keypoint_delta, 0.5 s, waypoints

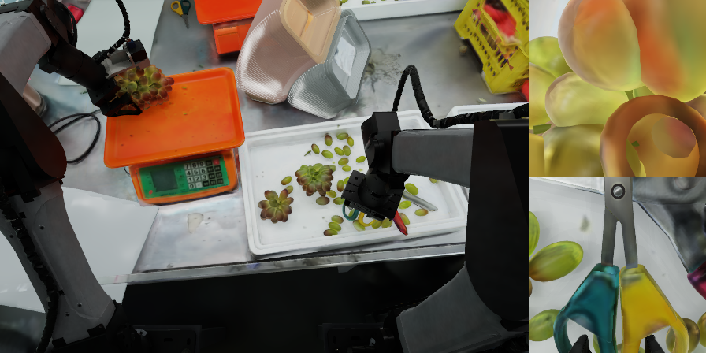R 182 613 213, -1 100 0, 88 0 -47, 36. L -332 518 461, 27 92 27, 49 11 -87, 93. Camera 654, -4 90 43, 100 4 0

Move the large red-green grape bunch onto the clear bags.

R500500500504500498496500502 L509497505496499508501498498
